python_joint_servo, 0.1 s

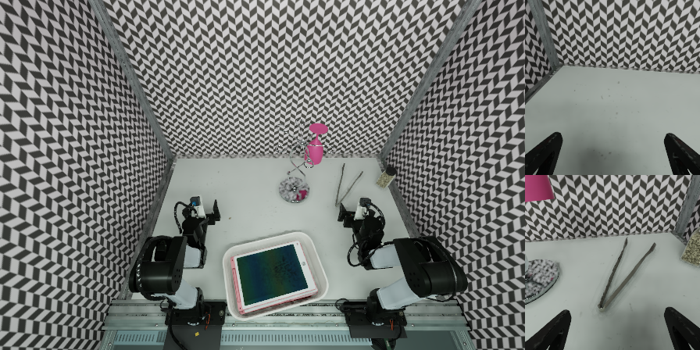R joints 5 91 13 65 7 3, 369 -296 106, 97 -5 -23, -5 -100 -2, 85. L joints 1 91 13 70 -3 -1, 375 317 122, 98 6 -17, 6 -100 2, 92. Camera -108 69 910, 63 1 -78, 0 -100 -1
right.servo_j([0.085, 1.581, 0.229, 1.128, 0.118, 0.061])
right.gripper.move(0.085)
left.servo_j([0.010, 1.594, 0.233, 1.217, -0.051, -0.009])
left.gripper.move(0.092)

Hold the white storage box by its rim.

right.servo_j([0.140, 1.373, 0.189, 0.880, 0.155, 0.099])
right.gripper.move(0.083)
